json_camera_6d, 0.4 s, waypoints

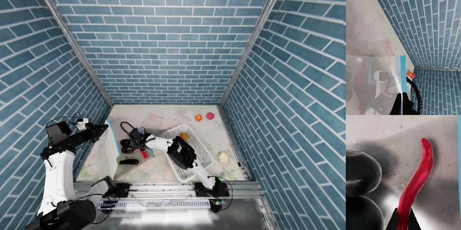R -275 227 813, -48 32 81, 81 -19 56, 11. L -392 66 613, 44 -36 82, 37 -76 -53, 3. Camera 801, 1 -64 -77
{"right": {"position": [-0.275, 0.227, 0.813], "rotation": [-0.339, -0.926, 0.168, 0.807, -0.194, 0.558], "gripper": 0.011}, "left": {"position": [-0.392, 0.066, 0.613], "rotation": [-0.818, -0.541, 0.197, 0.373, -0.758, -0.534], "gripper": 0.003}}

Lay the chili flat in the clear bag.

{"right": {"position": [-0.275, 0.227, 0.813], "rotation": [-0.336, -0.927, 0.166, 0.807, -0.192, 0.559], "gripper": 0.029}, "left": {"position": [-0.392, 0.066, 0.613], "rotation": [-0.814, -0.545, 0.198, 0.377, -0.756, -0.535], "gripper": 0.000}}
